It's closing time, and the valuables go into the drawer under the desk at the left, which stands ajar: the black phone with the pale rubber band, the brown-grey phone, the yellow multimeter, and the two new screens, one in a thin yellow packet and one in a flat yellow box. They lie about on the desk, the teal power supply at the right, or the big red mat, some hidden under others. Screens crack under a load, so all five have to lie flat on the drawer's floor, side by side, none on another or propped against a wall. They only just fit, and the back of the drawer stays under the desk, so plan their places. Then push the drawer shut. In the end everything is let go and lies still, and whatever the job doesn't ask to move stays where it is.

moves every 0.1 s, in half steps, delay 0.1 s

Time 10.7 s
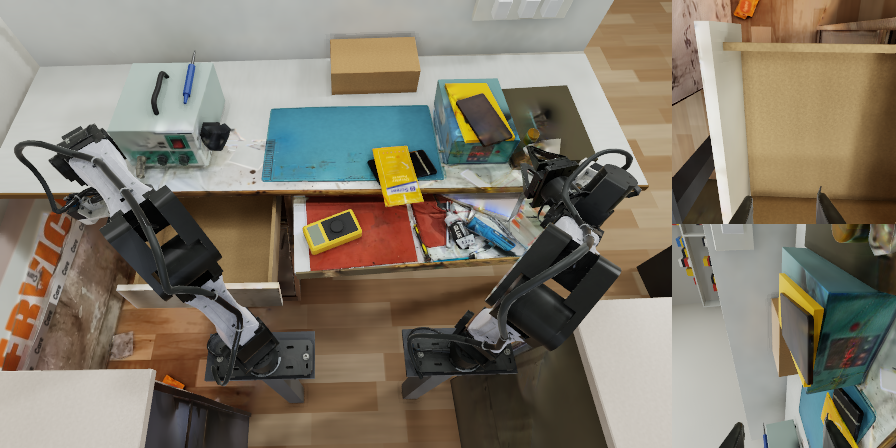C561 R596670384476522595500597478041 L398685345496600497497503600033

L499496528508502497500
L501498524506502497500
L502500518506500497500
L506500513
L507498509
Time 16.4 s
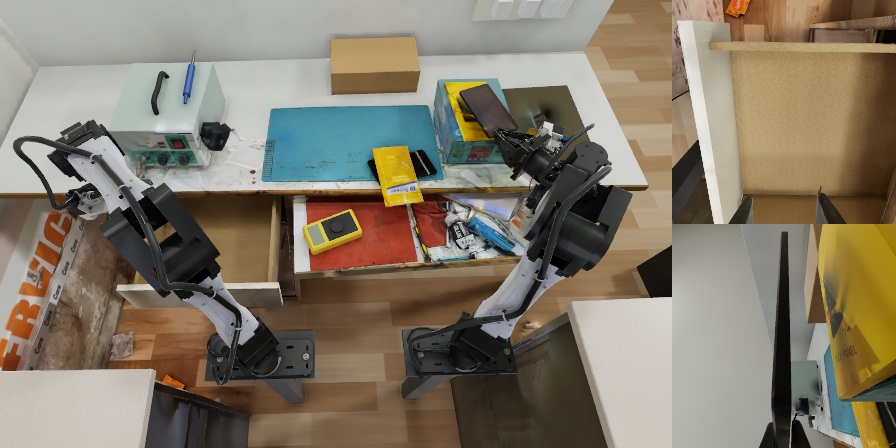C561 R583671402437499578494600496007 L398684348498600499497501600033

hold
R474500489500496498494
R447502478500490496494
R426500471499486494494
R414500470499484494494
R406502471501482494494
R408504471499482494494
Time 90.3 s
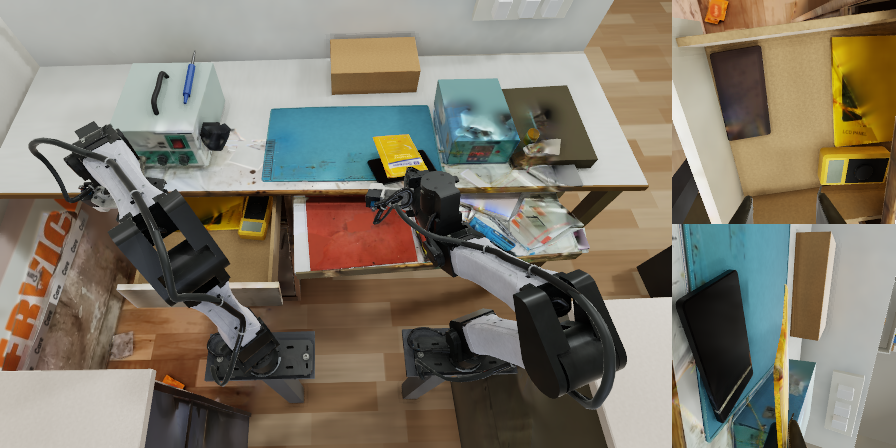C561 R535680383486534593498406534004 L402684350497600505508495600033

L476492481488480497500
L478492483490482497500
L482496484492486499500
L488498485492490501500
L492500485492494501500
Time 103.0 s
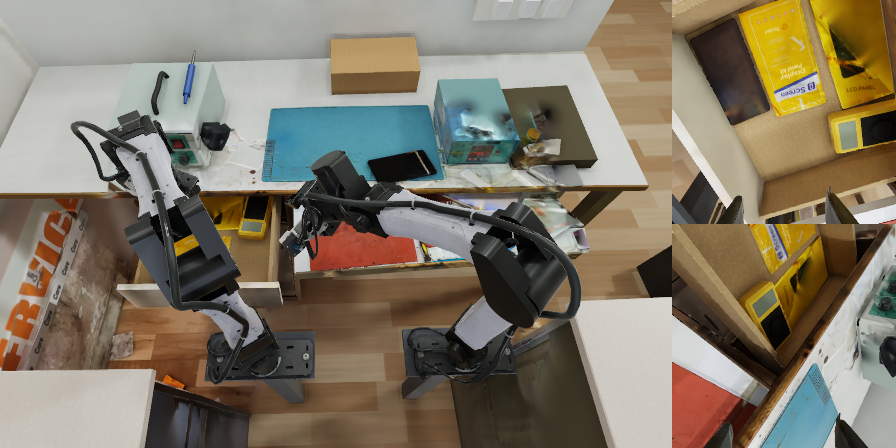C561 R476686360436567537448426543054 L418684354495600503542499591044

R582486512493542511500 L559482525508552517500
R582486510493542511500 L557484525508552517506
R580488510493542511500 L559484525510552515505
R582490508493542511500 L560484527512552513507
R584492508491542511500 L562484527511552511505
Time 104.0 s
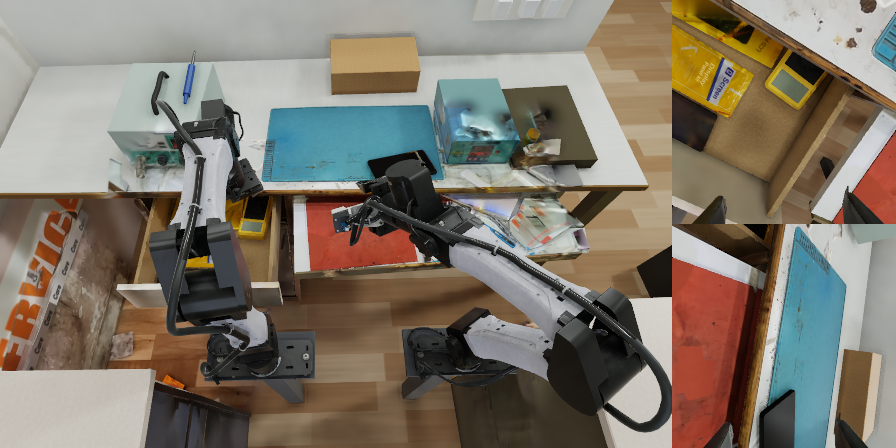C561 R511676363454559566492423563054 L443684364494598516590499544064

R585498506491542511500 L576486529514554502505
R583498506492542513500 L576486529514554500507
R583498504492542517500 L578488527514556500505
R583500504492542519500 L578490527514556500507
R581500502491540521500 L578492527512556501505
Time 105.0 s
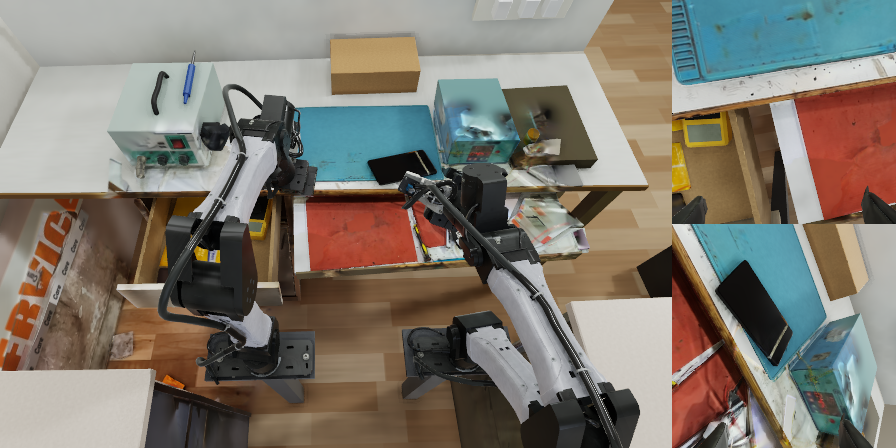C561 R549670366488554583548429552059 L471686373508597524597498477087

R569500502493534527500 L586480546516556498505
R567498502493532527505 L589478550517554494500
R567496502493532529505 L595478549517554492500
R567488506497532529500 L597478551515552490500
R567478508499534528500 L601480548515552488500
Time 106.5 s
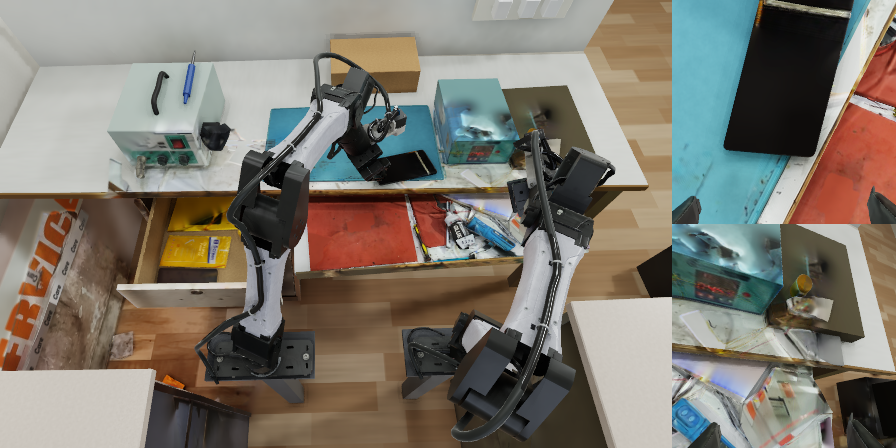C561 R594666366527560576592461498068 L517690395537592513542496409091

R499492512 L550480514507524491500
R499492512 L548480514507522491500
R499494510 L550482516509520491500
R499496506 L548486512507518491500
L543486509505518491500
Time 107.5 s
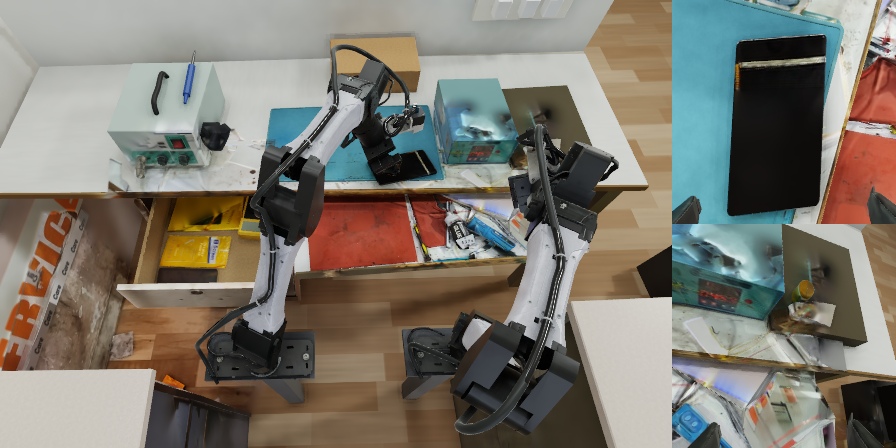C561 R594665368525560576593462500068 L525690399542590509527497404091

L527484503505508493500
L527484503503506494500
L527486503503506494500
L527486503503506494500
L520490500503506494500
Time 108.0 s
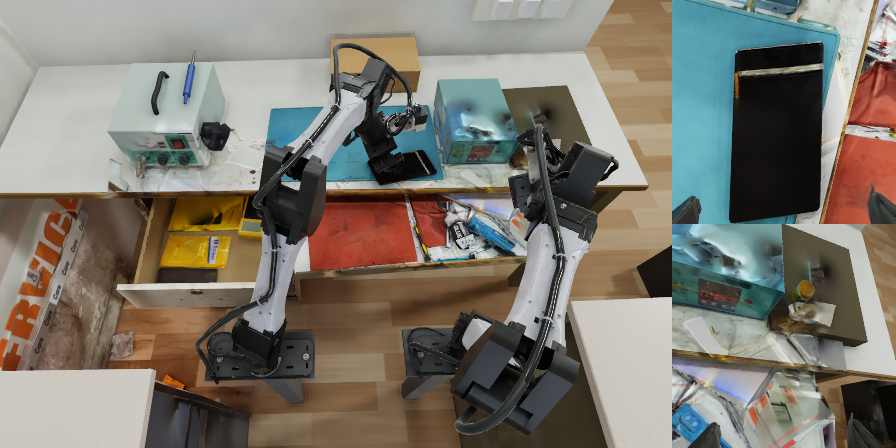C561 R594665368525560576593462500068 L527689399543590509525497403091

L512492501
L504496502
L502496504
L500498504
L500498504
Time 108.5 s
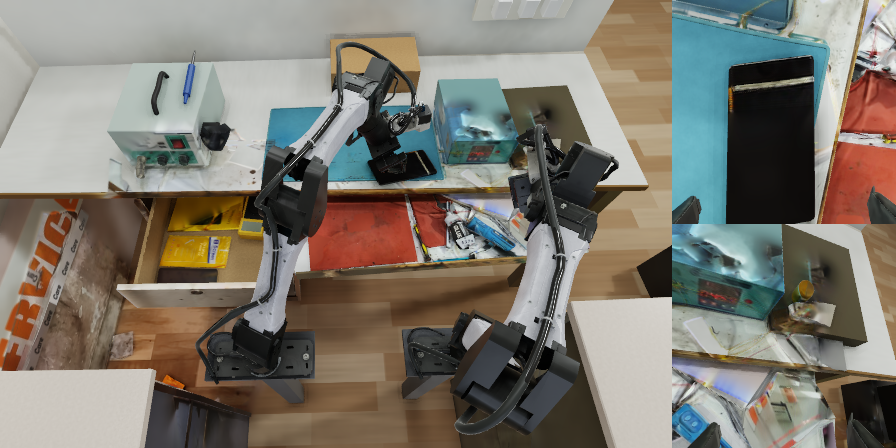C561 R594665368525560576593462500068 L529688399545589508523497403091

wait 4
L515518510500500504500
L530536516501502508500
L537556520500500514500
L534566518498498520500
L509546511498496520500
L489526505498492516500
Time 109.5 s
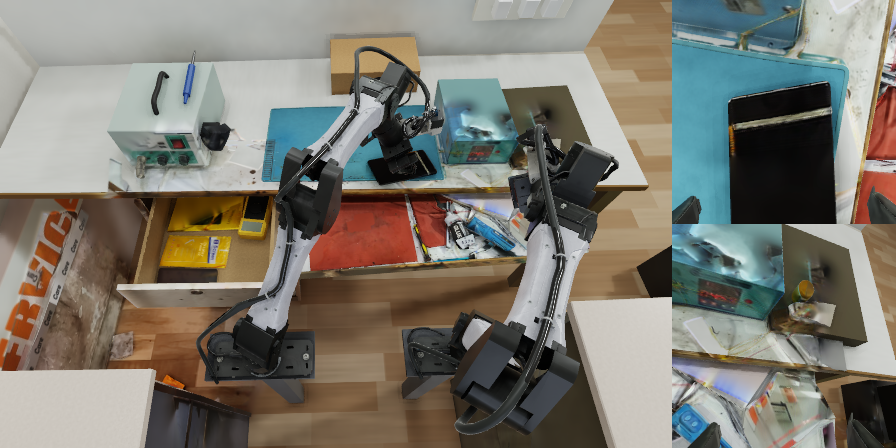C561 R594665368525560576593462500068 L537697403541591507519499402091

L482514504499492512500
L488514503499492510500
L492522503497494508500
L496528502497494508500
L500530500495494509500
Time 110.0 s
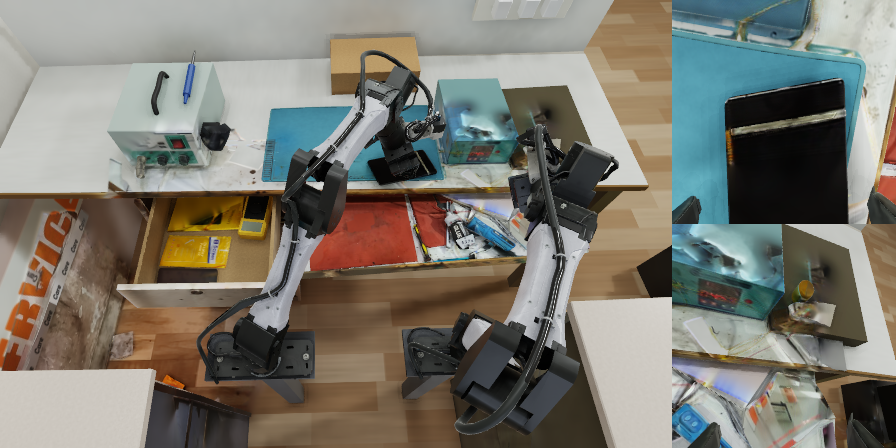C561 R594665368525560576593462500068 L537700404538592507519500402091

L502530500495496509500
L500520498497496506500
L495514495497494506500
L491506495497494506500
L491506495497494506500
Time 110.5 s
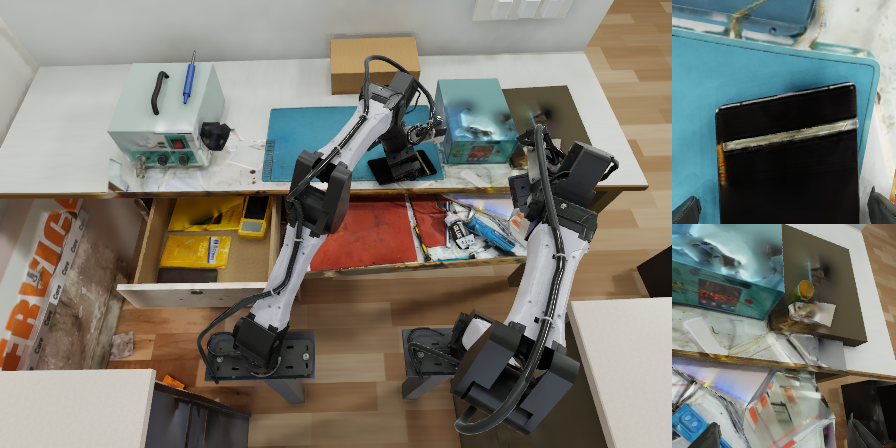C561 R594665368525560576593462500068 L538703404537593506519499402091

L491506495499494506500
L492506497499494506500
L491506495497496506500
L493506495
L496504497498498502473
L500502500500500500473
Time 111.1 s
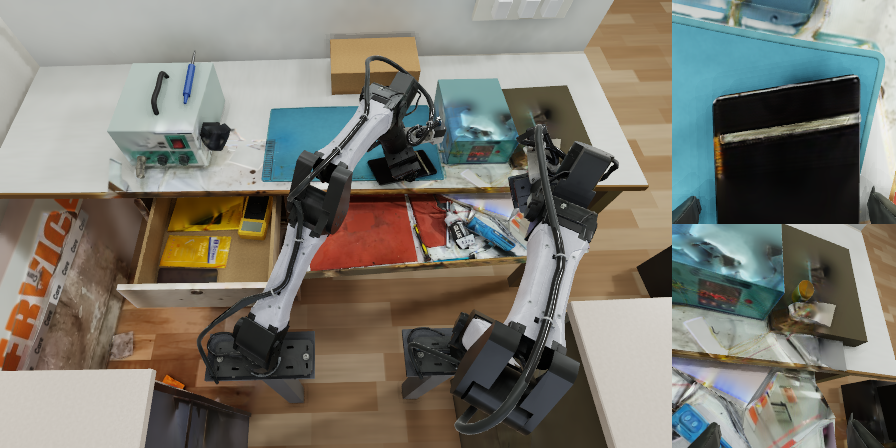C561 R594665368525560576593462500068 L537703404535594506521499402078

L500504498500500500487
L500502498500500500488
L500504498500500500488
hold
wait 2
L494490497
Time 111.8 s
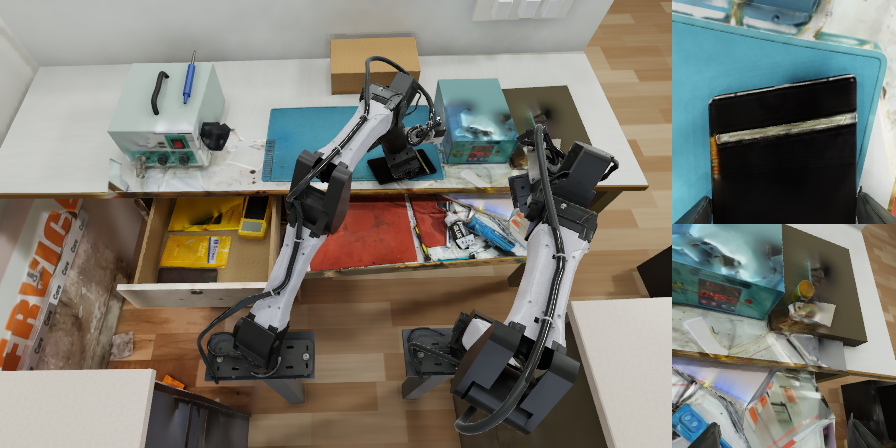C561 R594665368525560576593462500068 L537703404535593507522499402077

L487476495502498500490
L479460491
L470448486502496498490
L461434481503494496490
L457422475505492491490
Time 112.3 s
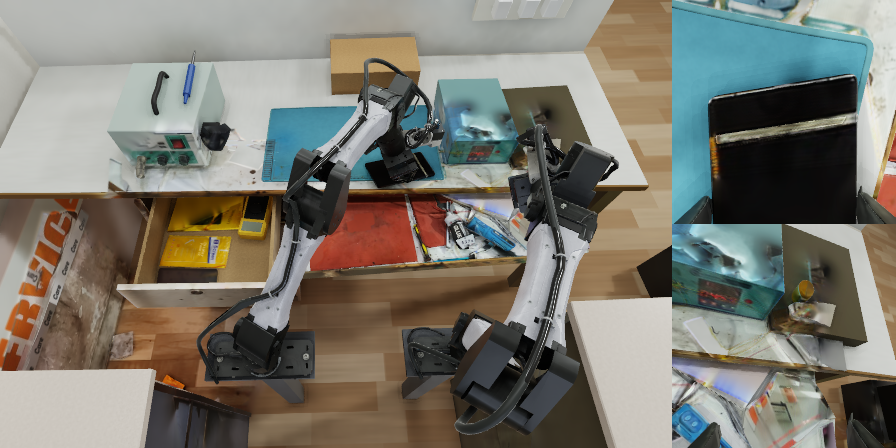C561 R594665368525560576593462500068 L534703400533594504522496403077

L453410480507490489490
L454398483508488487490
L471408495510492485490
L488424503510496487490
L499442508508498487490
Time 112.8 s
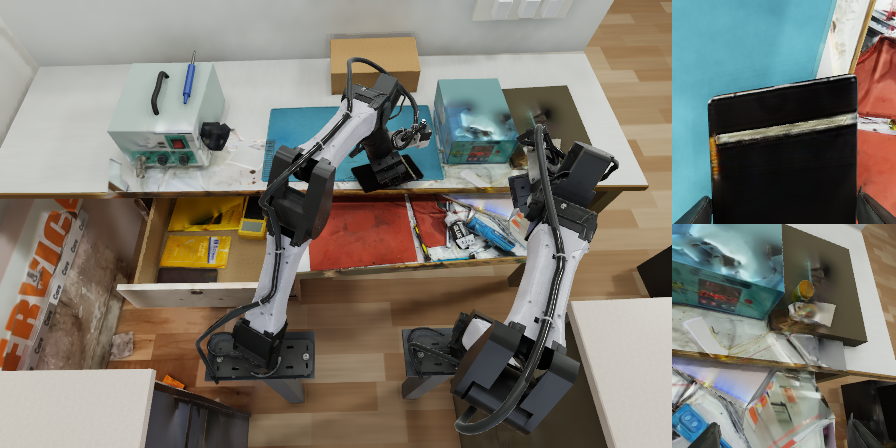C561 R594665368525560576593462500068 L527696395533594506527496404077

L501452506507498489490
L501452506507498489490
L501450508509500489490
L501452508509500489490
L501460506507500491490
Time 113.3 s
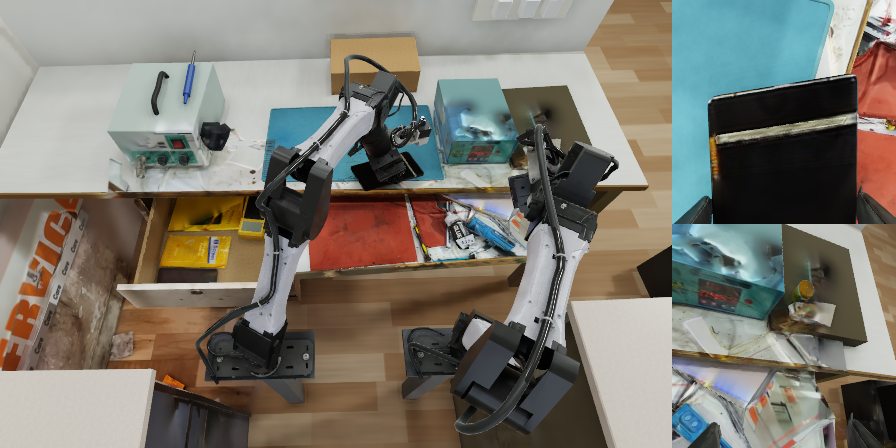C561 R594665368525560576593462500068 L526693395536593507528497404077

L502476504503500496490
L504494502
L502500504
L502500504
L502500504
hold
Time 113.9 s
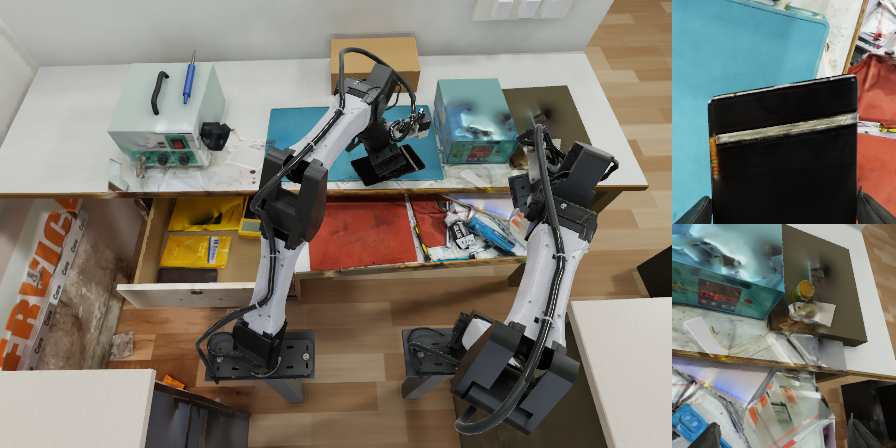C561 R594665368525560576593462500068 L526689396538592509528498404077

hold
L500506500
L500510500
L500510500
L500510500
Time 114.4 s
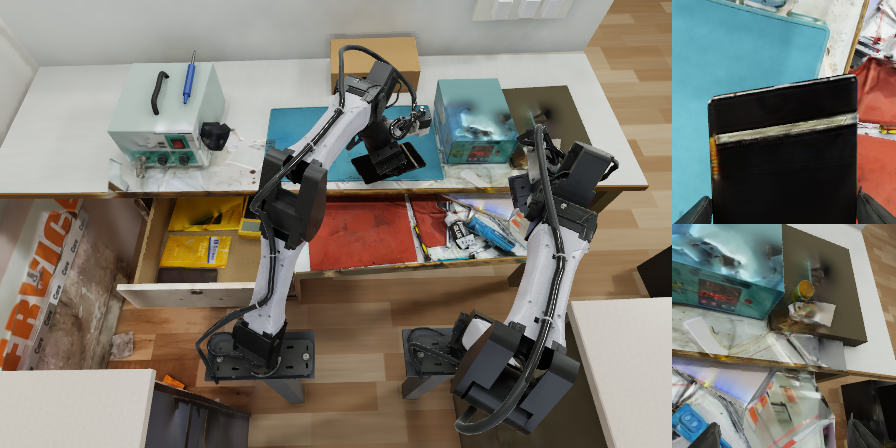C561 R594665368525560576593462500068 L527688396538592510528498404077

L476512487498492500490
L450514474496484498490
L426516459494478499490
L416496454498474498490
L420484455502472496490
L424486453500472496490
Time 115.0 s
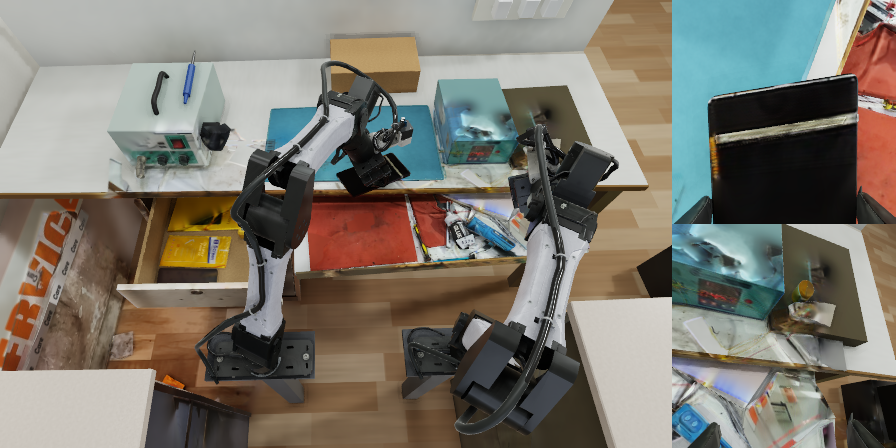C561 R594665368525560576593462500068 L515692390538592512539495408077

L422498453498472498490
L420506453496472498490
L418508452496472498490
L420506451498472498490
L420506453498472498490
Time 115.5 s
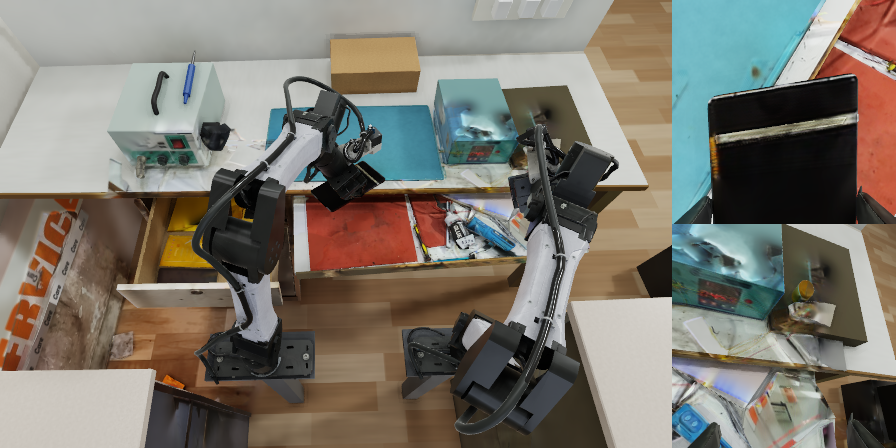C561 R594665368525560576593462500068 L499692381537592516555493417077

L422508451498474498490
L422510451496474500490
L424512451496474498490
L425514451498474498490
L423516449498474498490
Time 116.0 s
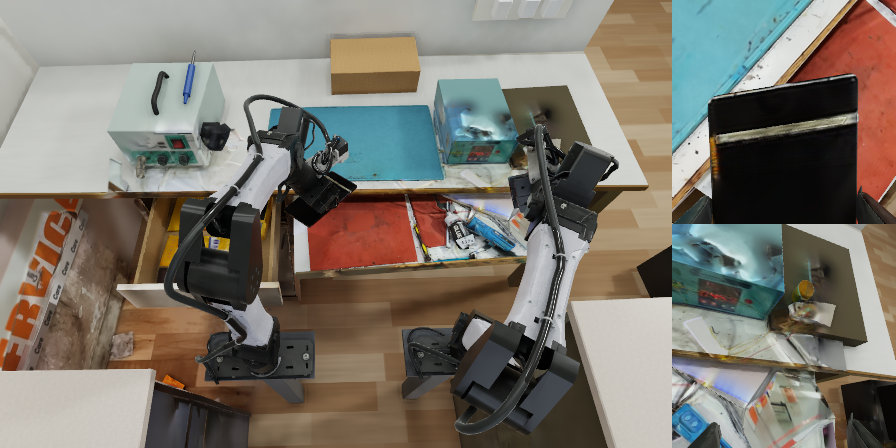C561 R594665368525560576593462500068 L483693373534592521569491428077

L425518451496474498490
L428520452496476498490
L428526454496476497490
L430530452496476497490
L430532454496474497490
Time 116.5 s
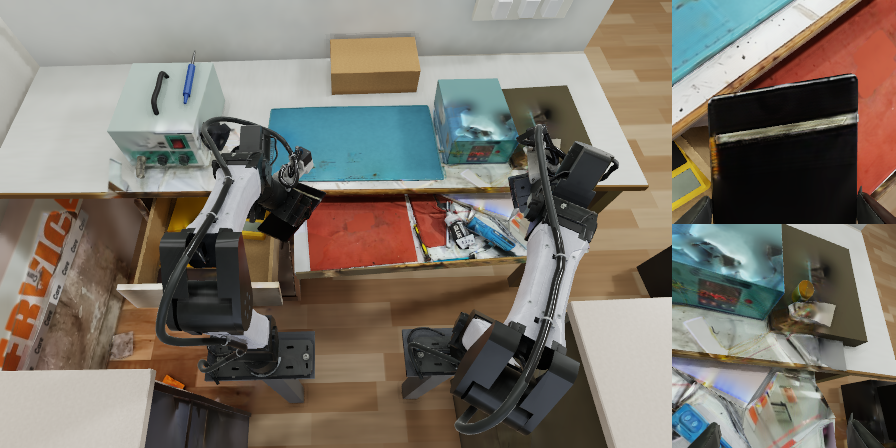C561 R594665368525560576593462500068 L467695366530592525582489444077

L432534458496474497490
L431536462496474497490
L433540464496474497490
L433542466498476496490
L435544466498476496490
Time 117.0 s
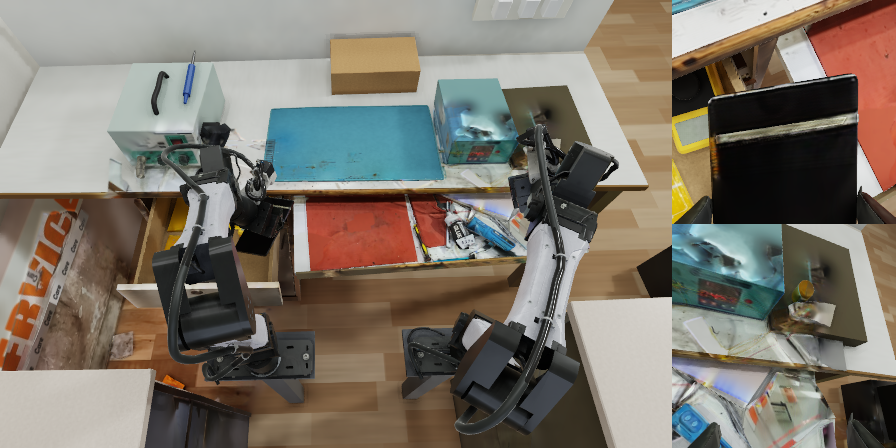C561 R594665368525560576593462500068 L450701360526592529592485464077

L462534470498486498490
L470534471496488497490
L471536473496488497490
L464538472496486497490
L481538474494494497490
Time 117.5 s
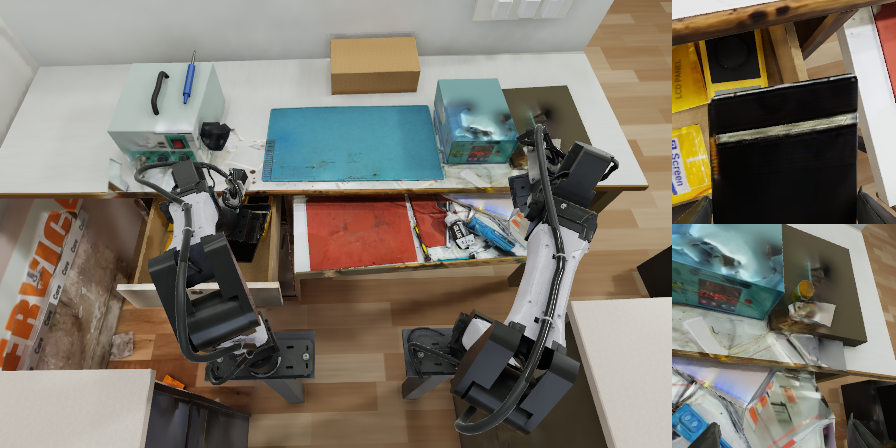C561 R594665368525560576593462500068 L440703358522592533596485478077

L489538475494496497490
L491538475494496497490
L489536475493494495490
L491536475493494495490
L495536476493496495490
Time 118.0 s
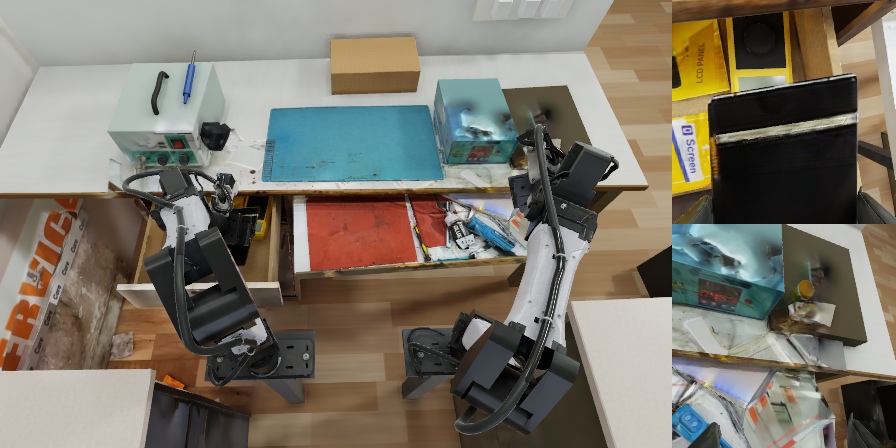C561 R594665368525560576593462500068 L435706357520592534597485484077

L497534476493498495490
L497534476493498495490
L497534476494498497490
L504530479496500497490
L509528479494500497490
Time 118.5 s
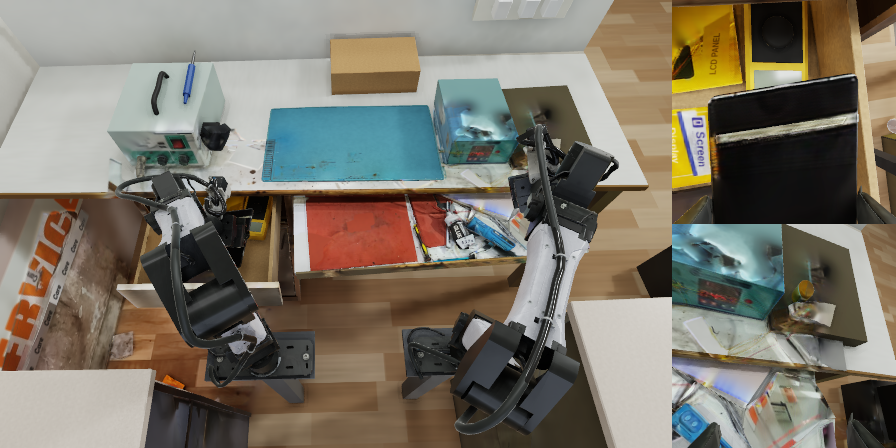C561 R594665368525560576593462500068 L432707356519592534598484487077

L511528478494502497490
L509528479494502497490
L511528478494502497490
L511528478494502497490
L508520483496502497490
L503510492
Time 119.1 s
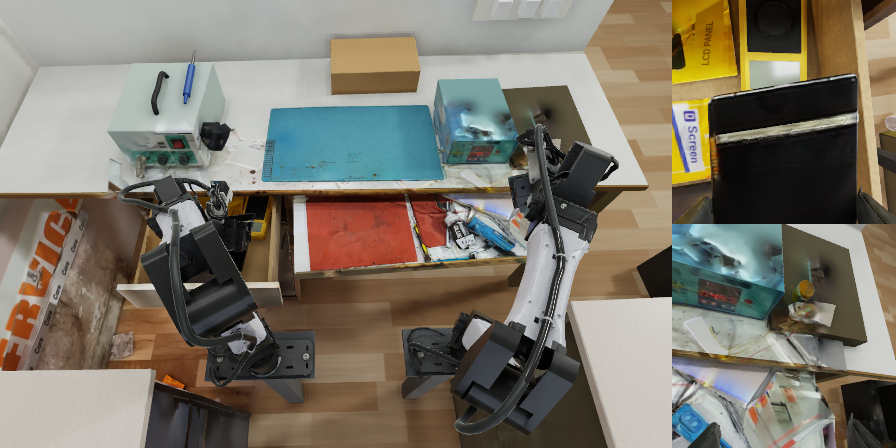C561 R594665368525560576593462500068 L434710354521593532598483487077

L502504498
hold
hold
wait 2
L509518489
L515536478
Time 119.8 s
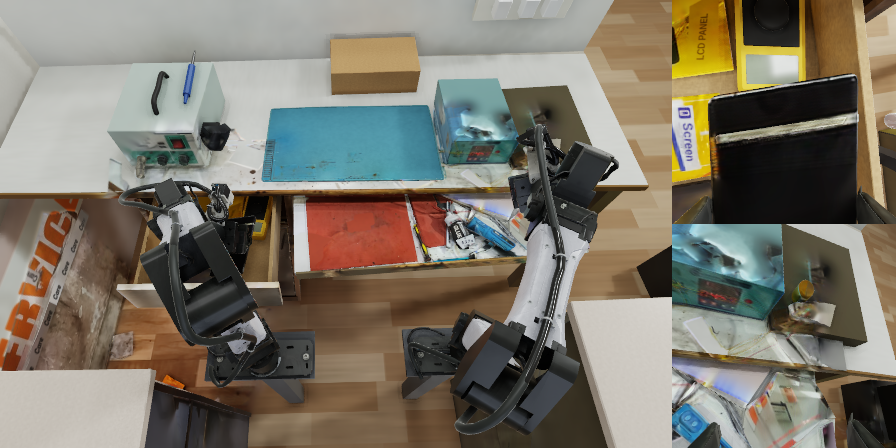C561 R594665368525560576593462500068 L434711353521592532598483486077

L517548476500500500490
L512544484504500503490
L509540491507500505490
L511542489507500505490
L509528491
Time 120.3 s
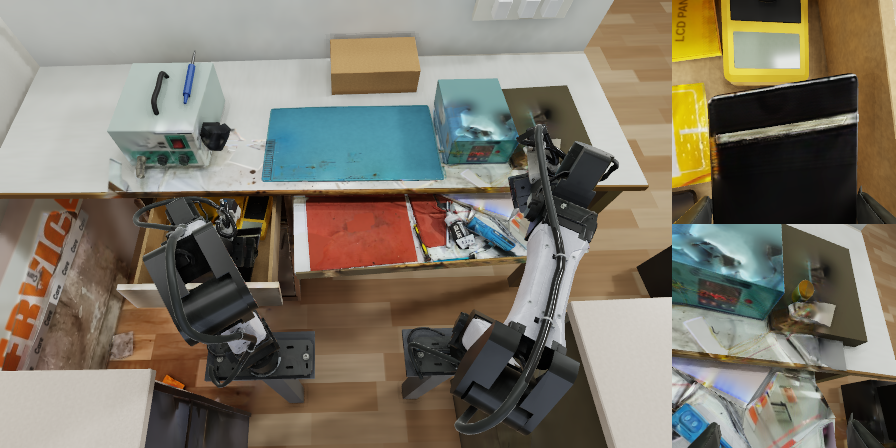C561 R594665368525560576593462500068 L436721350518591537598486486077

L509526491500500502490
L505524495502498504490
L505526493
L507522491498498500490
L502510500500500502490
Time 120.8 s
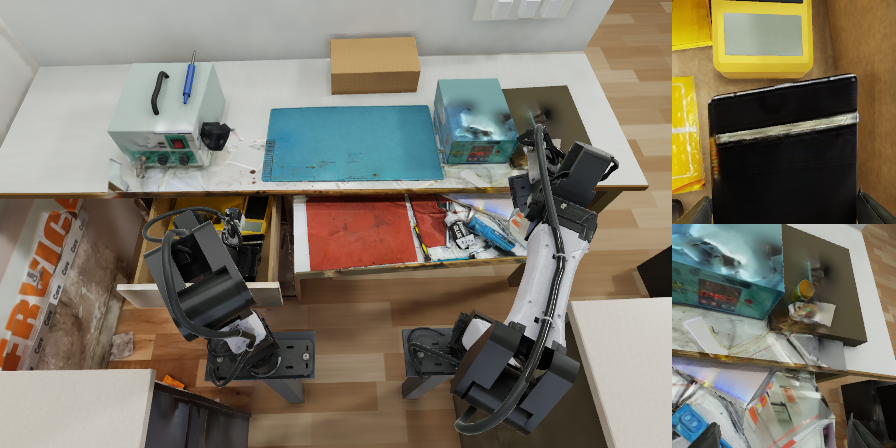C561 R594665368525560576593462500068 L437726349517590539598488485077

L497502508502498504490
L494498513505498505490
L494496513505498505490
L497498506
L498500504
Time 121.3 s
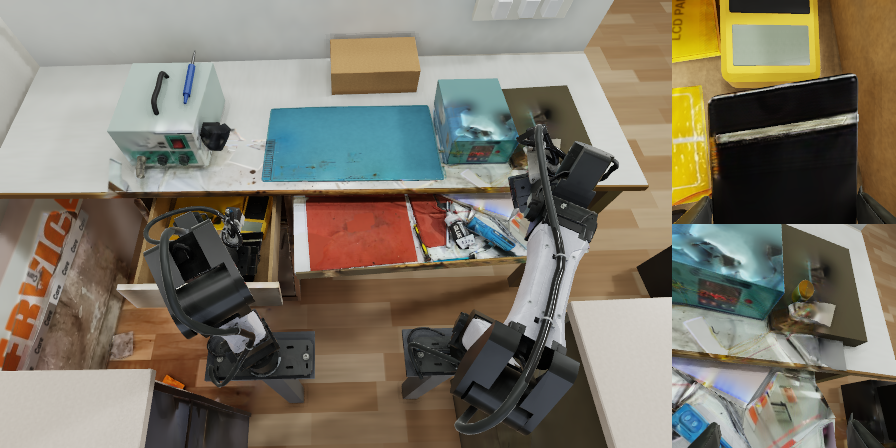C561 R594665368525560576593462500068 L435726351514589543598491485077

L498500504
L498500504
L498498504
L498498504
L498498504
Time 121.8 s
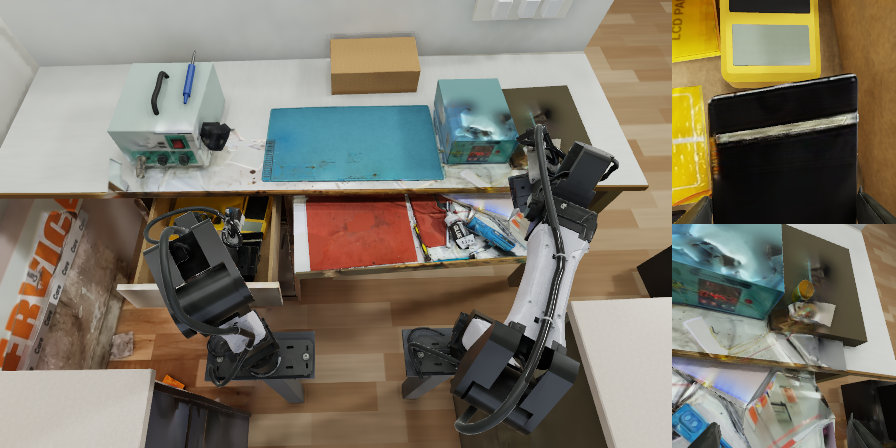C561 R594665368525560576593462500068 L436726351515589542598491485077

L497498504
L495498505
L494498503
L494496503
L497496504
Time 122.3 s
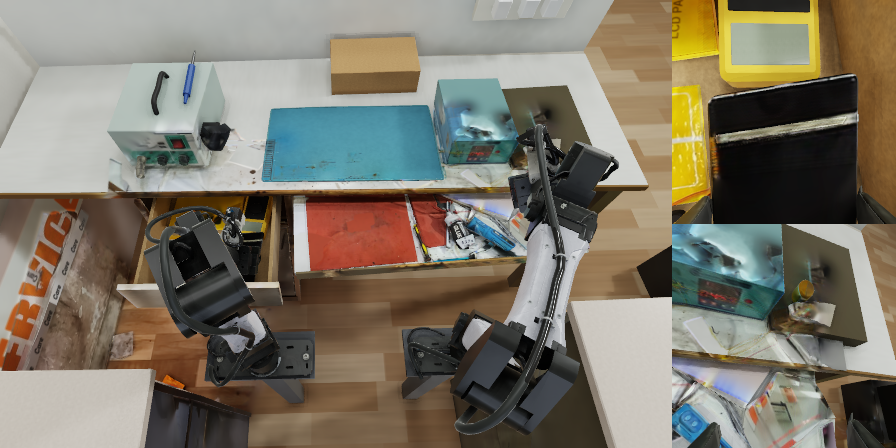C561 R594665368525560576593462500068 L436726351514590542599491486077

L497496504
L497496504
L498496504
L498496504
L498506504500502500490
L500514502496502497490
L502524502493502495490
L504524502491502495490
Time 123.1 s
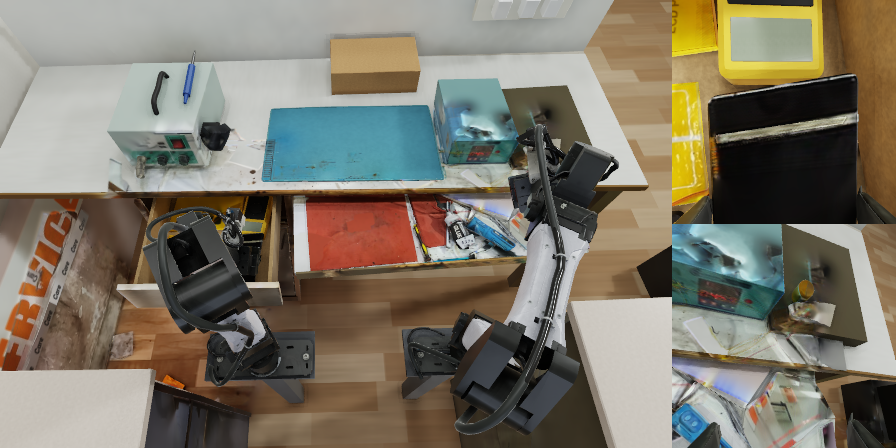C561 R594665368525560576593462500068 L436729350515591539598489486077

L503524506493502495490
L503522506493502495490
L501524506493502495490
L503524506491502495490
L501516506496502497490
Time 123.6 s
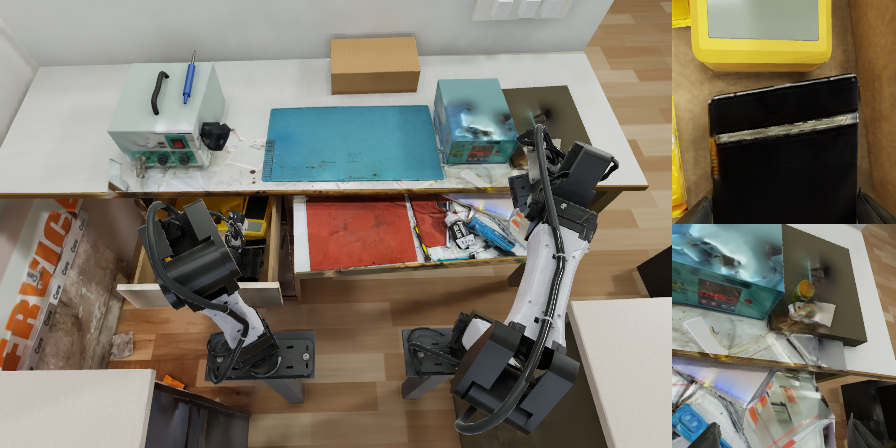C561 R594665368525560576593462500068 L437734350519592533598485486077

L501506506
L498500504
L498500504
L498500504
L498500504
L500500504500502500515
L500502502500502500515
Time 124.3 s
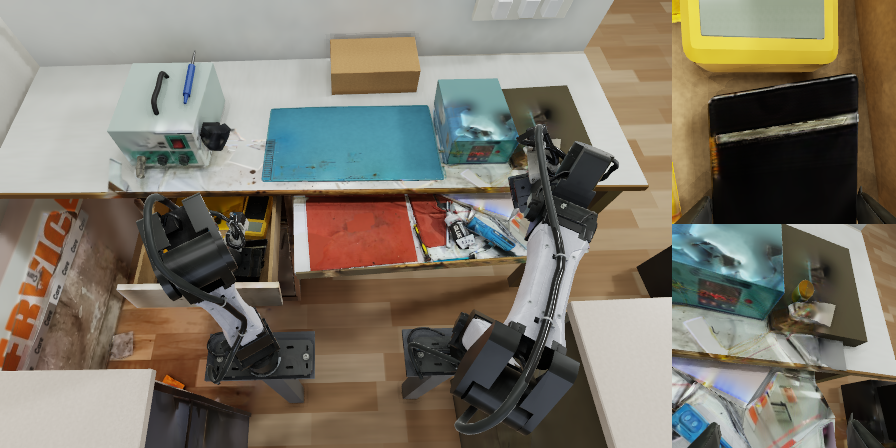C561 R594665368525560576593462500068 L436735351520593532598484486081

L502502500500500500510
L503504496
L505504493
L505504493
L503488494504500502500
L502470496511500505500
L500452498511500505500
